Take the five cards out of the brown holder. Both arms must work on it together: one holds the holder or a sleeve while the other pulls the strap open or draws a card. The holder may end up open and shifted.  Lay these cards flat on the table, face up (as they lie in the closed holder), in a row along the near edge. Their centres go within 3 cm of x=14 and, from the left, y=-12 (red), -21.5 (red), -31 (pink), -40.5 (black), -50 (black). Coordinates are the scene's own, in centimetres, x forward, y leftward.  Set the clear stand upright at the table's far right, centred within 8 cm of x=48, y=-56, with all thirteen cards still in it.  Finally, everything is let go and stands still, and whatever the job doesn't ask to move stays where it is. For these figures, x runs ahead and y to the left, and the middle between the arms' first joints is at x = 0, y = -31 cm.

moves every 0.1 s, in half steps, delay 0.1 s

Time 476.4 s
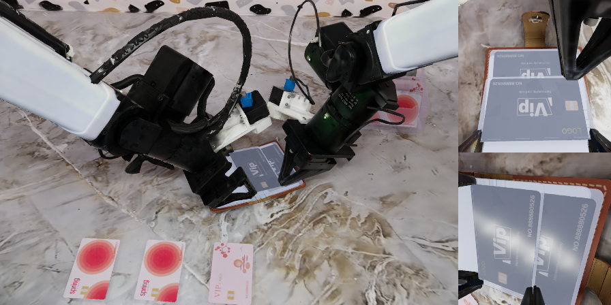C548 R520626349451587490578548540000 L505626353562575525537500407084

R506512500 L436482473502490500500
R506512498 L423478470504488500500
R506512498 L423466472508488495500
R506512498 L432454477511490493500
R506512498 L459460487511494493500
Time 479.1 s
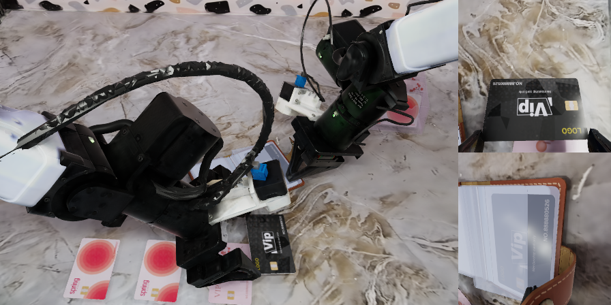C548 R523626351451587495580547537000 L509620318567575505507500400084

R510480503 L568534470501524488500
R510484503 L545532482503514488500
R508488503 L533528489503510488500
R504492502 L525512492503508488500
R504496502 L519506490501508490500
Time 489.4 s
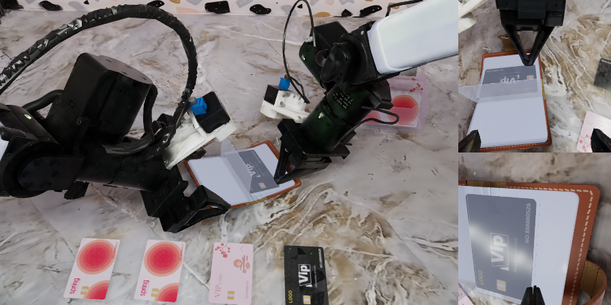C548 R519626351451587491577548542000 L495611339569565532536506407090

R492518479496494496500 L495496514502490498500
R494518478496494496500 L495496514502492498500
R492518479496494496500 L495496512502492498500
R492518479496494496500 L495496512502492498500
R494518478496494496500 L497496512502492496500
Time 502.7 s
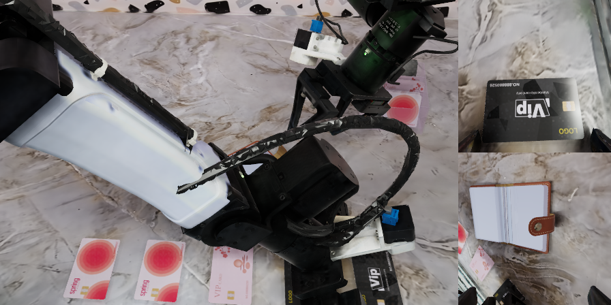C548 R530605356452587490575547547090 L541628311568573495494500400089

L452386522503502490500
L444392527503502490500
L461430515502506494500
L480460502502508496500
L494478495502510496500
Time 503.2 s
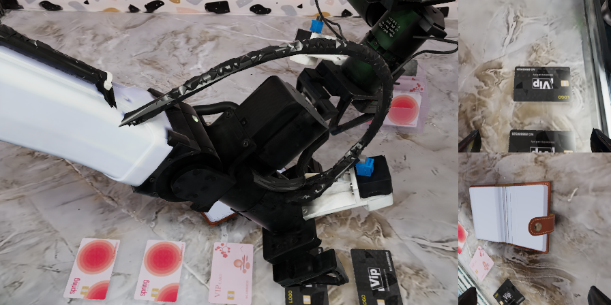C548 R530605356452587490575547547090 L532613315569573498497499400089

L502478496503508492500
L506472500503508490500
L506472500503508490500
L508470501503506488500
L508472503503504490500
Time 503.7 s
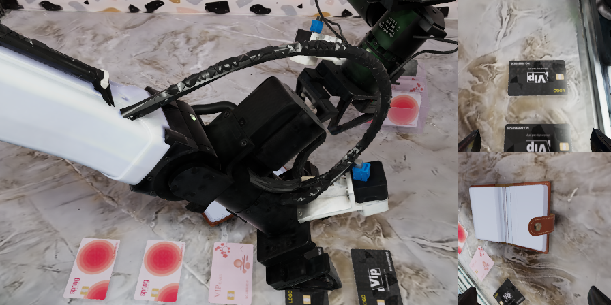C548 R530605356452587490575547547090 L531613314568574495494499400089

L506480503503502492500
L506490503
L504496504
L504498504
hold
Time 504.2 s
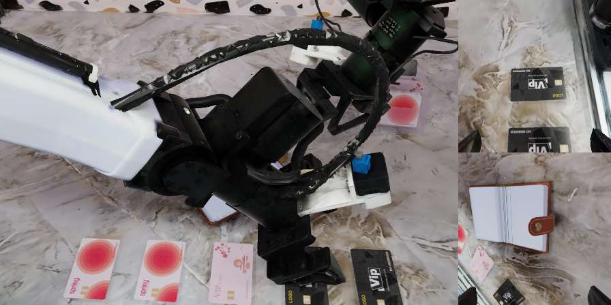C548 R530605356452587490575547547090 L532610314570571495493500400089

hold
hold
hold
hold
hold
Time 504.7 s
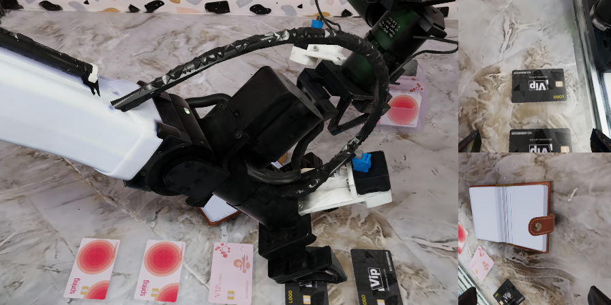C548 R530605356452587490575547547090 L532610314571571495493500400089

hold
hold
hold
hold
hold
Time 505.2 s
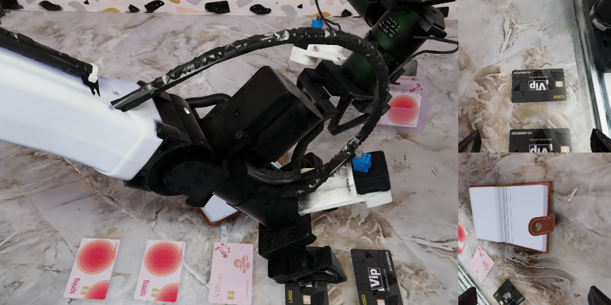C548 R530605356452587490575547547090 L532610314571571495493500400089

hold
hold
hold
hold
hold
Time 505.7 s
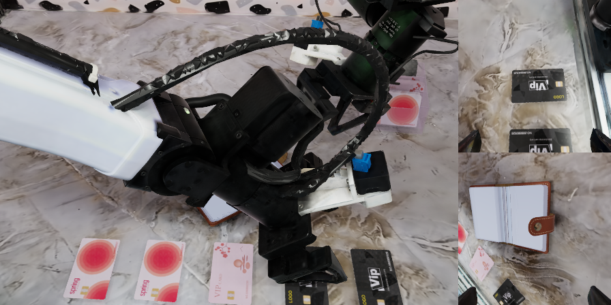C548 R530605356452587490575547547090 L532610314571571495493500400089

done
